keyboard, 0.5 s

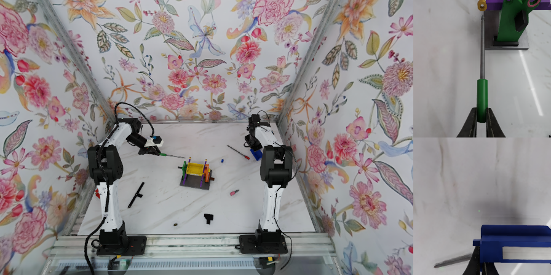R 275 830 609, 17 95 25, 42 16 -89, 3. L -268 793 542, 65 76 -10, -16 1 -99, 12. Camera 901, 0 77 64, 100 0 0

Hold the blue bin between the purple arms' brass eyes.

R> a8 f7 s40 k4 e13 j13 x3 L> x12
